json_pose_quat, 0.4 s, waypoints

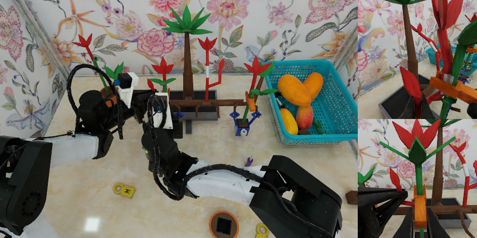R 405 81 215, 100 2 0, 2 -100 -4, 13. L 463 121 206, 63 -78 0, -78 -63 1, 9. Camera -2 -1 710, 59 7 -80, 4 -100 -5
{"right": {"position": [0.405, 0.081, 0.215], "rotation": [0.018, -0.709, 0.007, -0.705], "gripper": 0.013}, "left": {"position": [0.463, 0.121, 0.206], "rotation": [0.308, 0.640, -0.302, 0.635], "gripper": 0.009}}

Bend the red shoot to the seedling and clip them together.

{"right": {"position": [0.405, 0.077, 0.211], "rotation": [0.012, -0.712, -0.004, -0.702], "gripper": 0.000}, "left": {"rotation": [0.308, 0.641, -0.302, 0.635], "gripper": 0.000}}
